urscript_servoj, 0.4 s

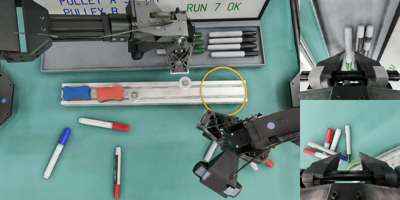R joints 19 2 34 1 52 -40, -104 -171 72, 0 2 -100, 52 85 1, 45. L joints 11 44 -24 11 61 -174, 143 -80 27, 19 -12 -98, 98 2 19, 22. Camera -130 1 681, 20 0 -98, 0 -100 -1
servoj([0.3358, 0.0432, 0.5984, 0.0131, 0.9108, -0.6924]) # right
rq_move(79) # right
servoj([0.1895, 0.7703, -0.4110, 0.1868, 1.0584, -3.0315]) # left
rq_move(171) # left

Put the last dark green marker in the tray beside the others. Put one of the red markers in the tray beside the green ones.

servoj([0.3361, 0.0665, 0.6105, 0.0156, 0.9105, -0.6945]) # right
rq_move(78) # right
servoj([0.1782, 0.6630, -0.3951, 0.1562, 1.1460, -2.9614]) # left
rq_move(123) # left
